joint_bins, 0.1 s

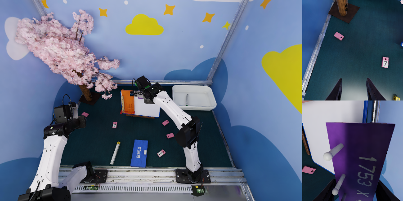R joints 40 117 125 -67 28 -54, 429 -55 258, 65 -7 -76, 75 -7 65, 59. L joints 13 55 54 -49 2 1, 264 363 210, 65 12 -75, 19 -98 0, 38. Camera -135 -51 894, 63 -1 -78, 0 -100 1

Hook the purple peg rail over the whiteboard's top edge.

128 129 128 129 129 128 49 128 128 128 128 128 128 103
